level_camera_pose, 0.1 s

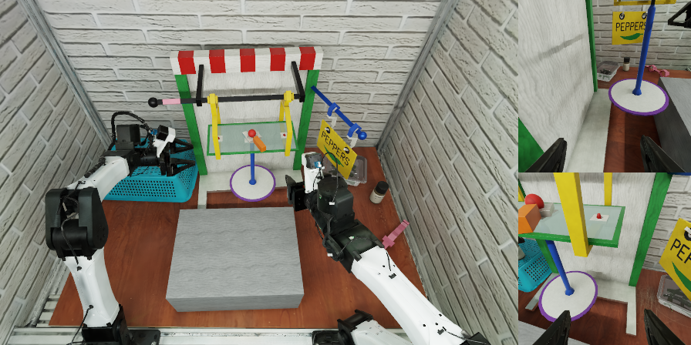R 114 595 462, -27 27 92, 96 -1 28, 66. L -213 669 602, 97 16 21, 21 1 -98, 66. Camera 903, 1 78 62, 100 -1 0
R528649366473527592596499528066 L447667400597516521521501402066

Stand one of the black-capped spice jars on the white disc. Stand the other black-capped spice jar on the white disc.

R537657368485524596599499515067 L437667404593519530530501405067
